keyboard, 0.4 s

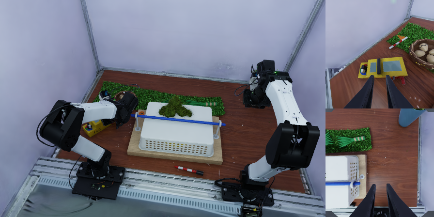R 384 657 684, 6 90 43, 99 0 -14, 26. L -266 769 728, -61 54 58, 75 15 64, 28. Camera 882, 1 71 71, 100 -1 0

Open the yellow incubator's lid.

L> a11 f19 s12 i5 q1 j1
